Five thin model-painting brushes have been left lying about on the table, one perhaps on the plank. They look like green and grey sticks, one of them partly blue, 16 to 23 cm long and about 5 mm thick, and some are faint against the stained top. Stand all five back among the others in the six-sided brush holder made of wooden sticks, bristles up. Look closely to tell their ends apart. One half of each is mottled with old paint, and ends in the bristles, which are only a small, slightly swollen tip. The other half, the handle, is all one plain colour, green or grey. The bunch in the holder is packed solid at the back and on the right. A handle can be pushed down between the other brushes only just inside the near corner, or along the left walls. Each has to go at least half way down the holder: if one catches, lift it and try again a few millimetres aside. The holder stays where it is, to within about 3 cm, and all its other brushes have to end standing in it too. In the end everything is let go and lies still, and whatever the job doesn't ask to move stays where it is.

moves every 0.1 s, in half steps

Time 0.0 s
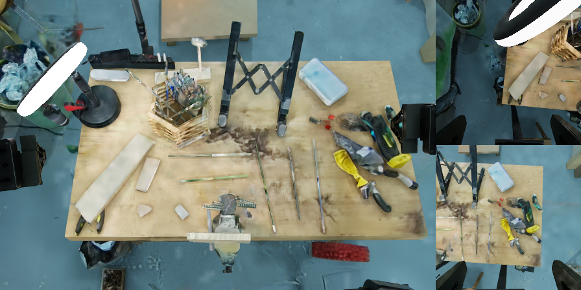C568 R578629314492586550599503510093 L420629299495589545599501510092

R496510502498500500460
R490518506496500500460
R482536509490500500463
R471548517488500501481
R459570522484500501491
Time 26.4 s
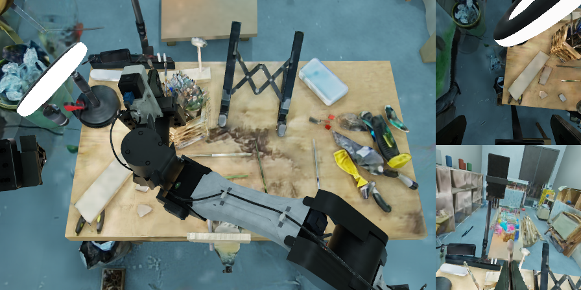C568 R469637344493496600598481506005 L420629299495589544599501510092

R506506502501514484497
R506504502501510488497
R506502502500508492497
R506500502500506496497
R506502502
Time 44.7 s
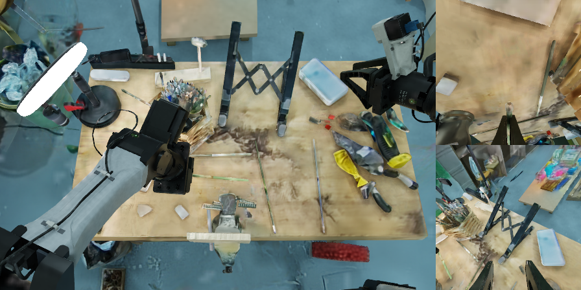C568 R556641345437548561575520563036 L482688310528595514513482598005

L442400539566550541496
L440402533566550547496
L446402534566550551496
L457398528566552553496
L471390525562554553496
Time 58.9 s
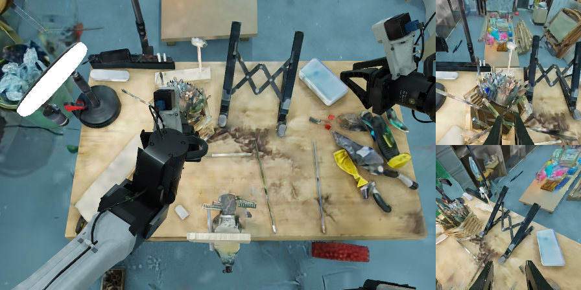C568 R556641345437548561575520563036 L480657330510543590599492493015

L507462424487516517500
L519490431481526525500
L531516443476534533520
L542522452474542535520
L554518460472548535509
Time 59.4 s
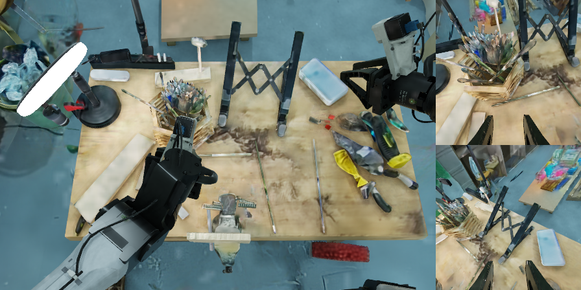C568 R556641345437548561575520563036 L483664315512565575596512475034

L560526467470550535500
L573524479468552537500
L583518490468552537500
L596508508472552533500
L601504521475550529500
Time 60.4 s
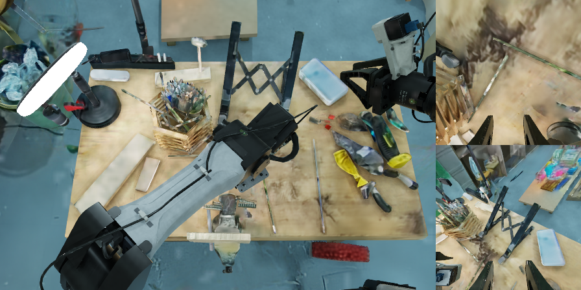C568 R556641345437548561575520563036 L511685316496597524549523416034

L530514545467548513500
L516502545472544507500
L508498544476540503500
L504498536478536499500
L503502530480532497500
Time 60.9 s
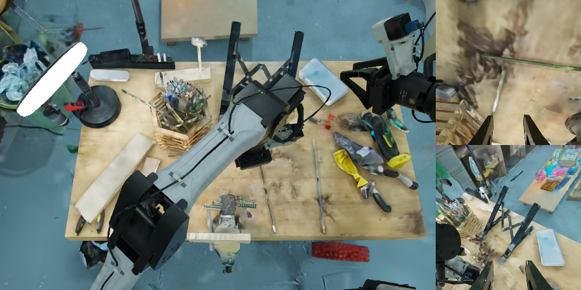C568 R556641345437548561575520563036 L513688323490599506525509404034

L501510524484526495500
L501516520488522493500
L501514514490516494500
L502508510494510496500
L502500508496504494500
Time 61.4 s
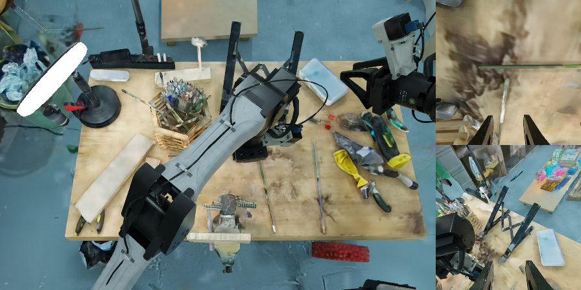C568 R556641345437548561575520563036 L513693326490600501514503401034

L500494506496502494500
L500492504496500494500
L500492506
L500492506
L500492506
L500492506
L500492506
L500492506
L500492508
L500492508
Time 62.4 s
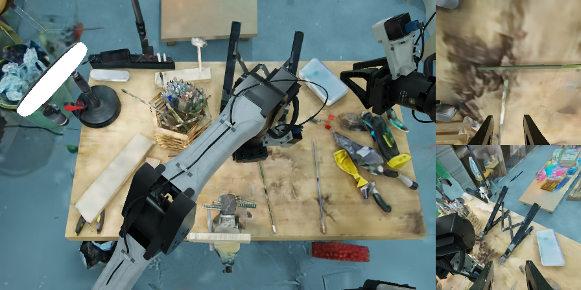C568 R556641345437548561575520563036 L514693326491600501513502401034

L500492506
L498492506
L498494506
L498494506
L498494506
L498492504
L498494504
L500494506
L498494504
L500492504
L498494504
L498494504
L498492504
L498494504
L498504504
L498514506
L494524504
L492530502
L494526502
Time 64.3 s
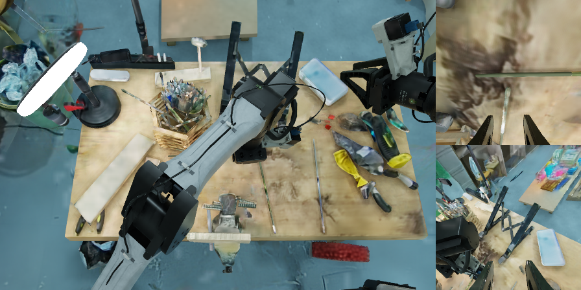C568 R556641345437548561575520563036 L514697326491600501513502401034

L496522502
L496518504
L496518504
L496520502
L494522502
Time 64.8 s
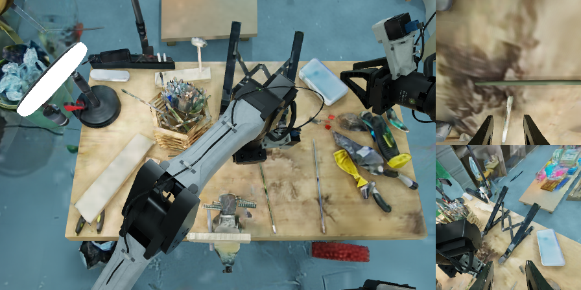C568 R556641345437548561575520563036 L514699327492600502513503401034

L492524498494498500500
L490524496494498500500
L490524496
L490520496
L488526493
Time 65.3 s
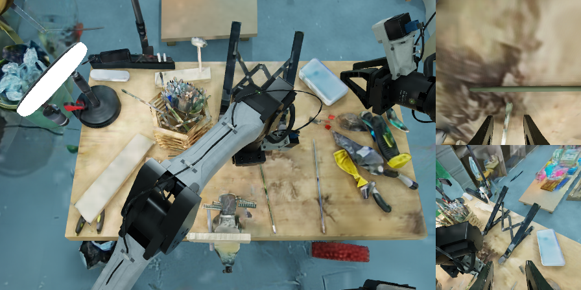C568 R556641345437548561575520563036 L514701327492600502513503401034

L488534491494498500500
L488534491492498500466
L488534491492498502466
L484532495494498504489
L482532497494498504500
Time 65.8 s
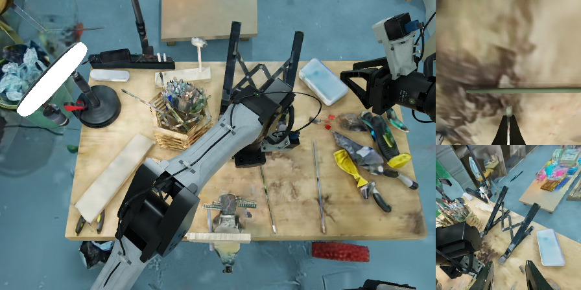C568 R556641345437548561575520563036 L515702326495600502513503401004

L482532497494498506500
L484532497494498506500
L482532497494498506497
L482532497494498506497
L482532497494498506497
L482532497494498506497
L482532497494498506497
L482532497494498506497
L484532497494498506497
L484532497494498506497
L492508496496496506497
L500486492500496504497
L503464488502490506497
L505442486504484508497
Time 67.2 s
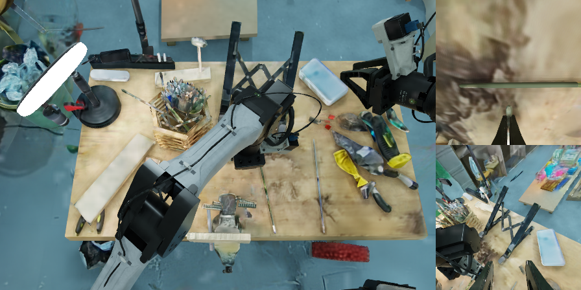C568 R556641345437548561575520563036 L514700324491600500515502401004

L514410495516478497497
L518390505527474487497
L508362506537466478497
L506330510545460468497
L498322508550456464497
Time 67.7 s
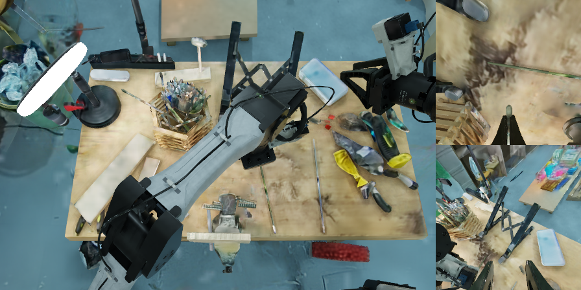C568 R556641345437548561575520563036 L517681323500599517531516406004

L488334503548452462497
L472352499544448464497
L460362496540446466497
L448364500540444464497
L440362503542444462497
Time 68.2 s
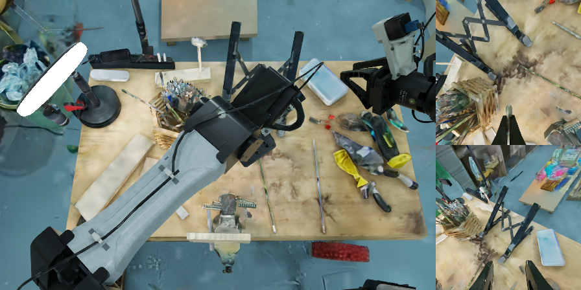C568 R556641345437548561575520563036 L512654324513588546561530427004

L428360507542448460497
L417360512542452462497
L407362518544458462497
L397366525546460464497
L397376527546462466497
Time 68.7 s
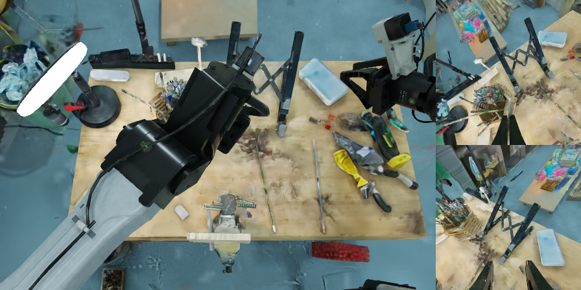C568 R556641345437548561575520563036 L499629327519564574585528454004

L403386530546464466497
L416410534544464464497
L428432539542462462497
L440464537536464460497
L448486536532464457497
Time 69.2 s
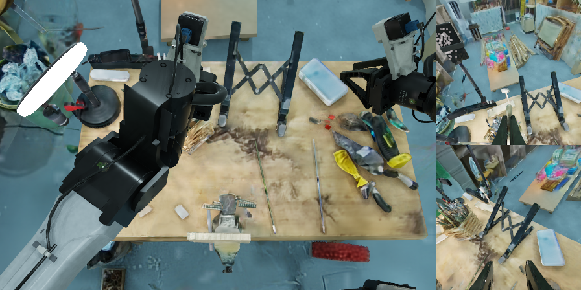C568 R556641345437548561575520563036 L488614337514531594597513481004

L451506526524468459497
L453516518520472461497
L454524510516476467497
L454528502513480473497
L456526496509486480497
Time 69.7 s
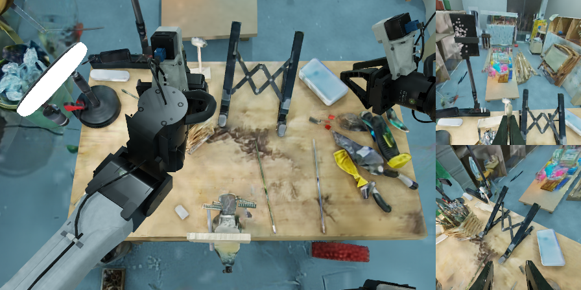C568 R556641345437548561575520563036 L483623341507517598600494494004

L458520492507490486497
L466504492506492490497
L472492491504494492497
L476482493504494494497
L478476493506494494497
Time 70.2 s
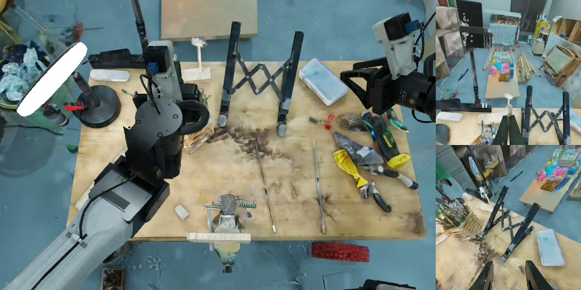C568 R556641345437548561575520563036 L481628340505517598600491496004

L480474495506496494497
L480476495506496494497
L480476495504496494497
L480476495504496494497
L480474495504496494497
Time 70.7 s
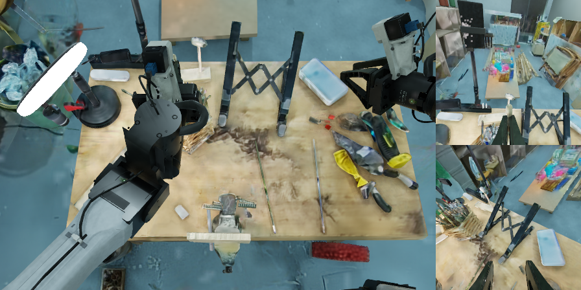C568 R556641345437548561575520563036 L481628340505517598599490497004

L482474495504496496497
L482474493504496496497
L482474493504496496497
L482474493504496496497
L482476495504496496497
L482476495504496496497
L484478495504496496497
L486484497
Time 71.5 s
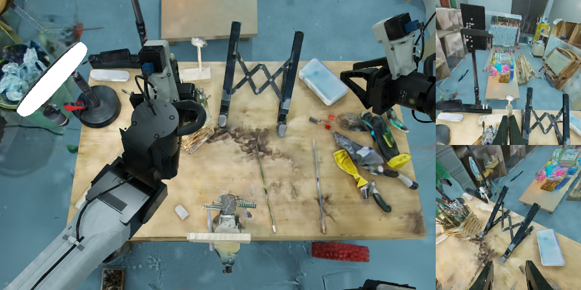C568 R556640345437548561575520563036 L480627340504516599599490497004

L488484497
L488484497
L488484497
L488484497
L488484497
L488486497
L492490500
L496494500
hold
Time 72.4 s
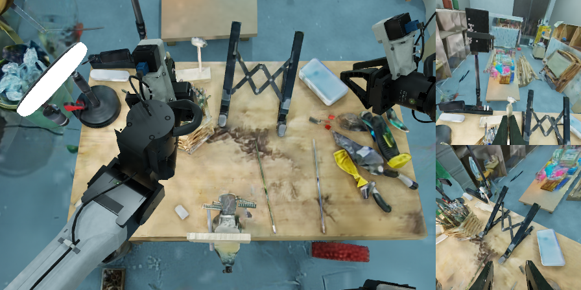C568 R556640345437548561575520563036 L478625340503515599599489498004

hold
L498504502
L498510502
L500512500500500502497
L500520500
L502522500
L502524502
L502524502
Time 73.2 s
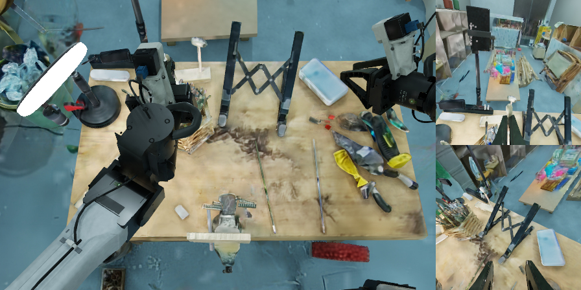C568 R556640345437548561575520563036 L478627339503514599599488499004

L502528502
L502530502
L502532502
L504534504
L504532504
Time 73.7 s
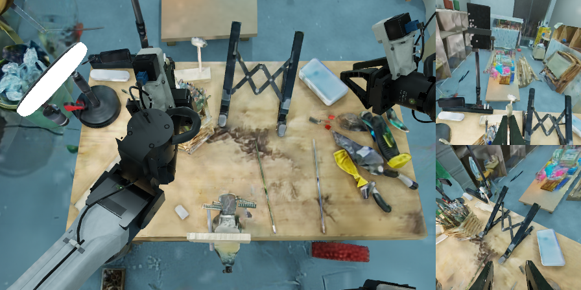C568 R556640345437548561575520563036 L478629339503513599599488499004

L504536504
L504540506496502504497
L504540506494502504497
L506542506494502506497
L508542506496502504497
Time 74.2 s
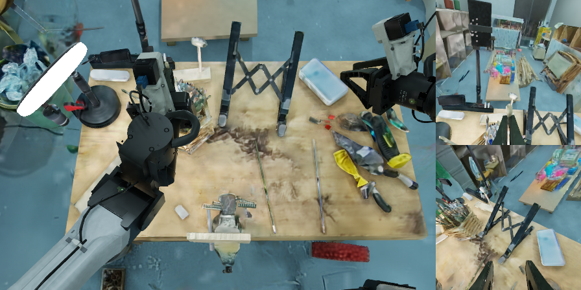C568 R556640345437548561575520563036 L477631339503513599599487499004

L508542506496502504497
L508546506494502504497
L508544506496502504497
L508542504
L506544504494502504497
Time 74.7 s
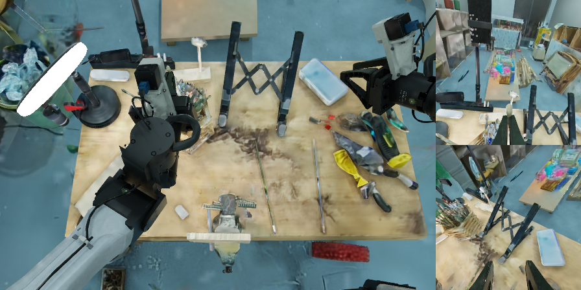C568 R556640345437548561575520563036 L478635339503512599599487499004

L506544504494502504497
L508540504
L506542504
L506544504
L506542504
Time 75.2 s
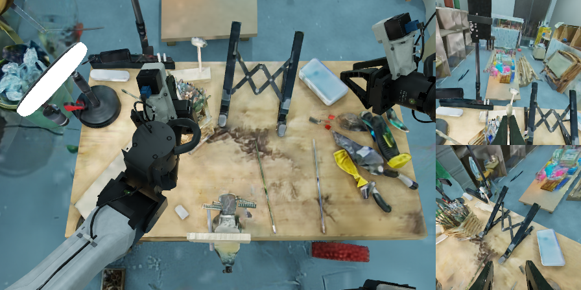C568 R556640345437548561575520563036 L478638339503512599599487499004

L506544504496502502497
L506544504
L506544504
L506544504
L506542504
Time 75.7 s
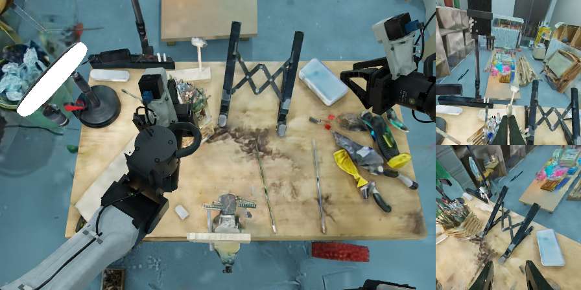C568 R556640345437548561575520563036 L478641339503512599599487499004

L506542504
L506544504496502502497
L506544502
L506544502
L506544502
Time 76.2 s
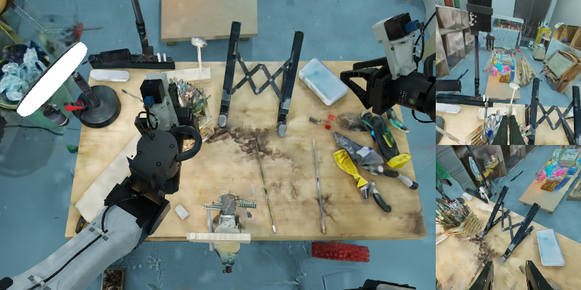C568 R556640345437548561575520563036 L478644339503511599599486499004

L506544502496502502497
L506542502
L506538502
L506532502
L504526500
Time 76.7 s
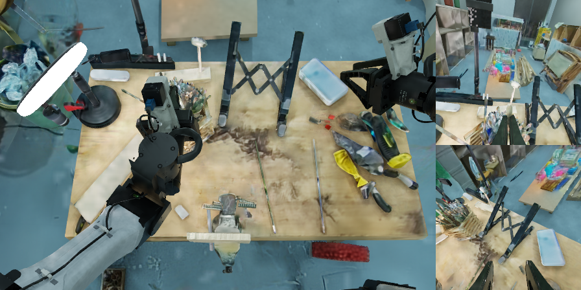C568 R556640345437548561575520563036 L478646340503511599599486499004

L504526500
L506526500
L506524502
L506524502
L506524502
L506524502
L506524502
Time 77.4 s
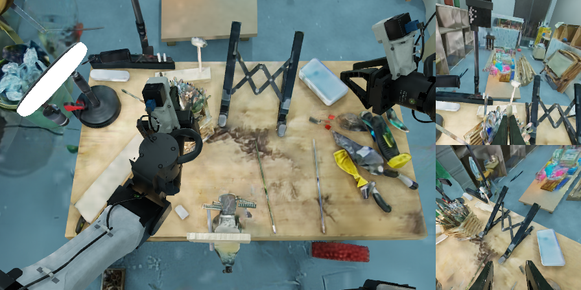C568 R556640345437548561575520563036 L478648340503511599599486499004

L504522500
L504514498
L502506500
L502504500
L504502500
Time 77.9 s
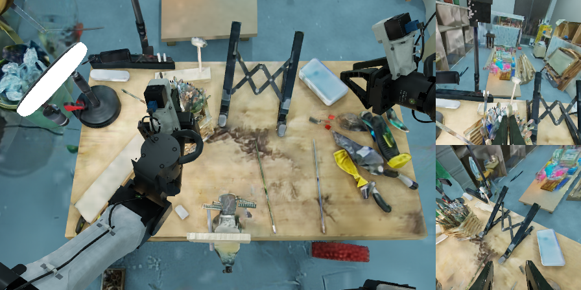C568 R556640345437548561575520563036 L478649340503513599599487499004

hold
L502504500
hold
L504504500
L502504500
hold
L502502500
L502504500
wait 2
L502504500500500500514
L502504500500500500511
L502502500500500500507
hold
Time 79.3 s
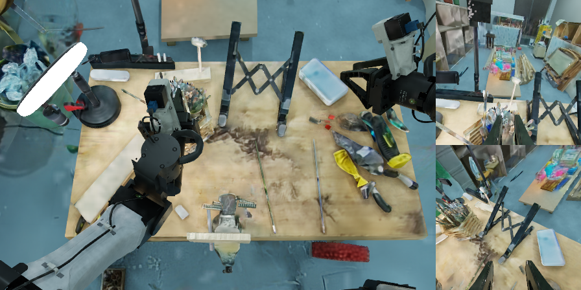C568 R556640345437548561575520563036 L478650340503513599599487499015

hold
hold
hold
hold
L502496490
L501488482
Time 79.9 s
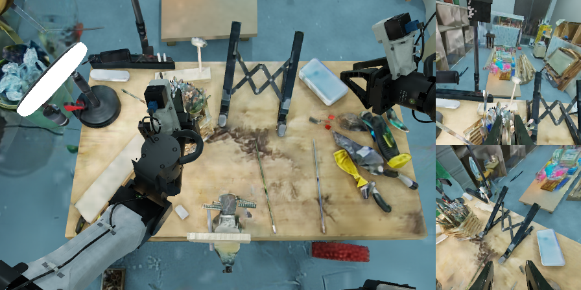C568 R556640345437548561575520563036 L478650340503513599599487499015

L500472464
L502452446502500500500
L513430429504508508500
L522426419501512516500
L541440426498524534500
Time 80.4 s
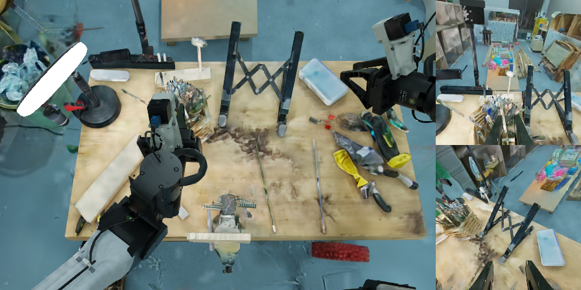C568 R556640345437548561575520563036 L481644328508518598600494493015

L557452437498534550500
L568462451499542560516
L578454459505548560516
L582452462507554558508
L584458460507556560500
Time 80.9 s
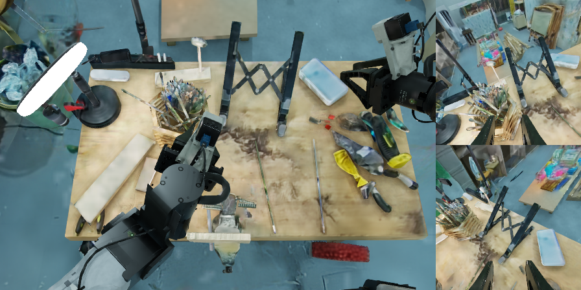C568 R556640345437548561575520563036 L493645318523533592589530467030

L584466458507558560500
L584474460507560560500
L582490462503560562500
L580504464501560564500
L578510465501560562500
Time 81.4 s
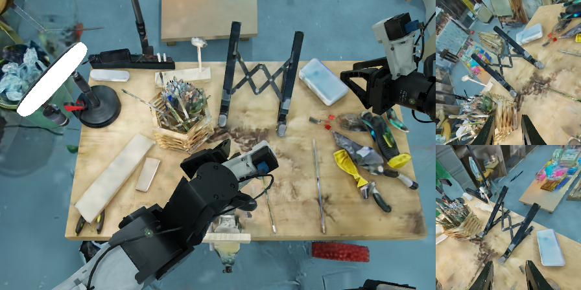C568 R556640345437548561575520563036 L507649310535551579552559438030

L576514467501558560500
L575520469499558560500
L575524471497558560500
L579524474499560558500
L581522476500560554500
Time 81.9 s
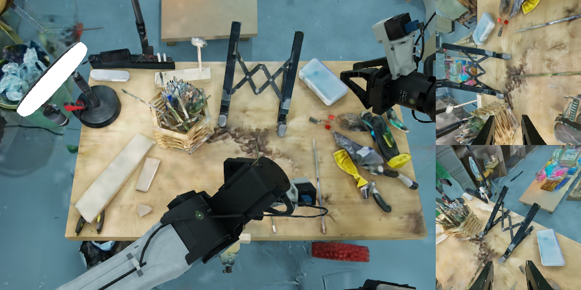C568 R556640345437548561575520563036 L520661304531573561499565424030

L583522474500564552500
L583522472500564550500
L578526467500566550500
L572528463498566550500
L556534460496566552500
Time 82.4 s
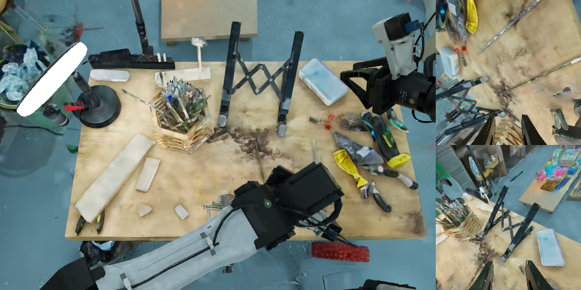C568 R556640345437548561575520563036 L533672298520587546447549431030

L546536460496566552500
L528536459494564552500
L516536461494562552500
L508530466494556548500
L503528472496550544500
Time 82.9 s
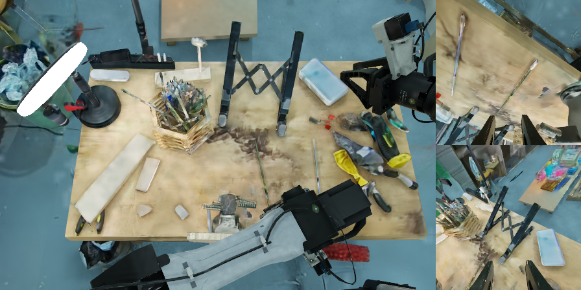C568 R556640345437548561575520563036 L534684289500594533413516454030

L499522478496544536500
L497520484497540532500
L496516490497532526500
L498518494499526520500
L502512496499520512500
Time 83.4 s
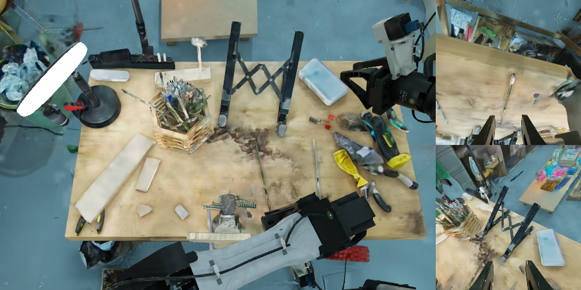C568 R556640345437548561575520563036 L532691286488594531404497471030

L504506498502514508500
L502502498500510506500
L502502496500508506500
L502500496500506504500
L504498496502506502500
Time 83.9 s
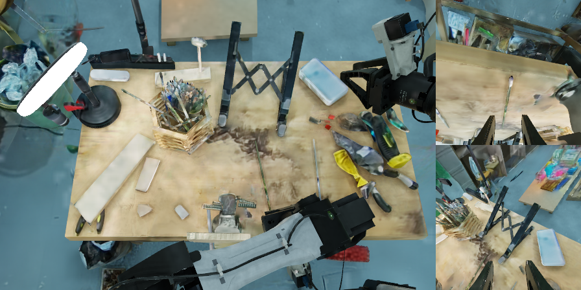C568 R556640345437548561575520563036 L532692286487594531404495474030

L504496496
L502496496500504504500
L502498494
L504498496
L506496496
L506494496
L506494496
L506494496
L506494496
L506494496
L508494498
L506494500
